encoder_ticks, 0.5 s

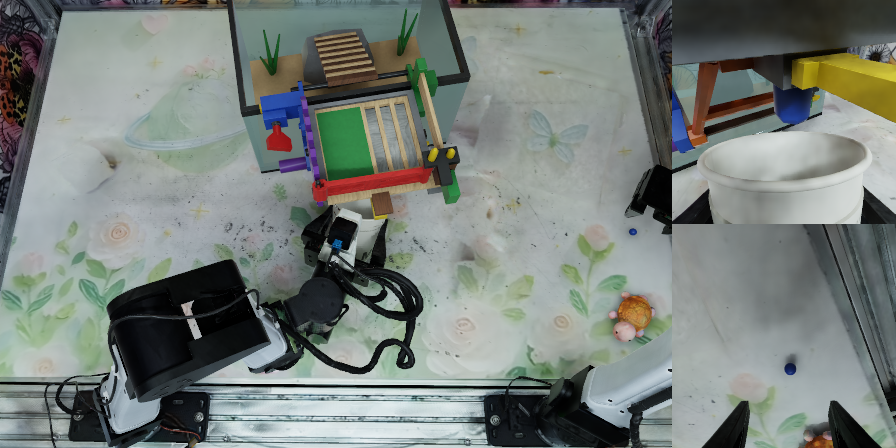R joints -29 106 77 -61 0 0, 296 -469 62, 1 0 -100, -49 -87 -1, 57. L joints -64 118 31 80 -42 -4, 288 -16 81, 93 -36 -10, -36 -93 0, 79. Camera -1 3 844, 34 2 -94, 1 -100 -2
1713,3250,2921,1354,2047,2050,57,1325,3388,2405,2953,1570,1998,79

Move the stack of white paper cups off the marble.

1713,3250,2921,1354,2047,2050,56,1306,3379,2376,2966,1569,1996,78
